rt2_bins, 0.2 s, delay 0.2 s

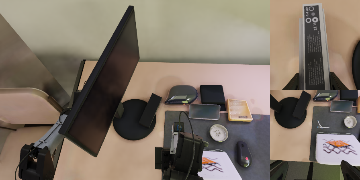R 281 -271 316, 48 1 -88, 2 -100 0, 92. L 571 120 57, 57 -14 -81, -24 -97 0, 52. Camera 142 -205 985, 49 11 -86, 7 -99 -9

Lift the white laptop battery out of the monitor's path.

0 128 128 128 128 128 128 0 117 148 126 128 129 136 225
